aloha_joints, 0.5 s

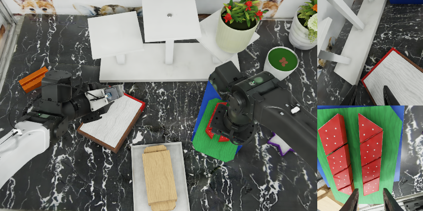R joints 28 93 74 -69 0 53, 257 -161 112, 2 1 -100, -41 -91 -2, 38. L joints -12 86 43 3 24 58, 372 163 108, 61 -52 -59, -79 -34 -51, 39. Camera -17 6 836, 44 1 -90, 2 -100 -1
[-0.204, 1.501, 0.745, 0.057, 0.420, 1.007, 0.43, 0.494, 1.625, 1.299, -1.212, -0.002, 0.925, 0.42]

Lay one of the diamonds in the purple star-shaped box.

[-0.204, 1.501, 0.745, 0.057, 0.420, 1.007, 0.44, 0.497, 1.652, 1.304, -1.220, 0.001, 0.936, 0.41]
